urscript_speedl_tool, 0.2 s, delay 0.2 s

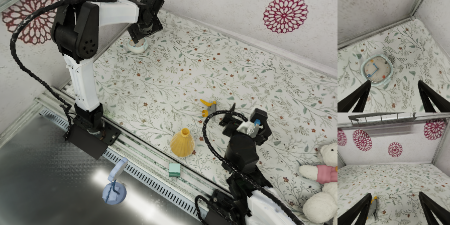R 253 526 250, 43 11 89, 90 4 -44, 93. L -108 597 701, -12 79 60, 88 -19 44, 93. Camera 694, 0 90 44, 100 0 0

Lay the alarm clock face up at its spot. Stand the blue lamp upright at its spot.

speedl(in_tool([0.037, -0.189, -0.165, 0.75, 0.03, -0.02]), a=5) # right
rq_move(0) # right
speedl(in_tool([-0.008, 0.035, 0.026, 0.58, -0.09, -0.71]), a=5) # left
rq_move(0) # left
